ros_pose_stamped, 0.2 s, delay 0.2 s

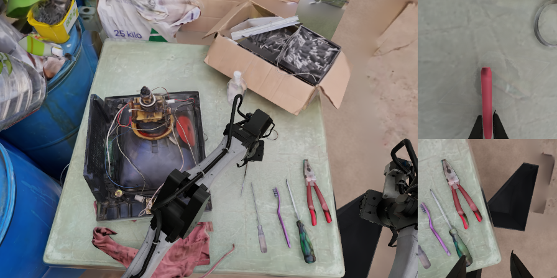R 247 -366 220, 37 -10 -92, -28 -96 -1, 41. L 471 -104 16, 29 -20 -94, -14 -98 17, 9. Camera 33 20 931, 47 1 -88, 4 -100 1
right_pose: {position: {x: 0.2474, y: -0.3659, z: 0.2204}, orientation: {x: 0.970, y: -0.141, z: 0.195, w: 0.025}}
right_gripper: {position: 0.0411}
left_pose: {position: {x: 0.4707, y: -0.1043, z: 0.0156}, orientation: {x: 0.982, y: -0.058, z: 0.153, w: 0.093}}
left_gripper: {position: 0.0088}

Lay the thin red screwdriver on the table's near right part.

right_pose: {position: {x: 0.2474, y: -0.3659, z: 0.2204}, orientation: {x: 0.970, y: -0.141, z: 0.194, w: 0.024}}
right_gripper: {position: 0.0413}
left_pose: {position: {x: 0.4555, y: -0.1087, z: 0.0764}, orientation: {x: 0.977, y: -0.120, z: 0.144, w: 0.102}}
left_gripper: {position: 0.0000}
